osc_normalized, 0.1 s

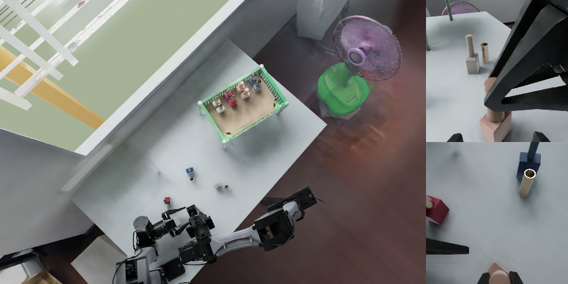R 168 63 76, 74 -4 -67, -5 -100 0, 17. L 170 104 55, 0 -98 -20, -100 0 -1, 57. Camera 194 -35 1322, 15 -8 -99, -46 -89 0

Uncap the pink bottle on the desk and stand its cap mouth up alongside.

[-0.008, 0.011, 0.025, 0.014, -0.021, 0.186, 1.00, 0.000, 0.000, 0.000, 0.000, 0.000, 0.000, -0.23]
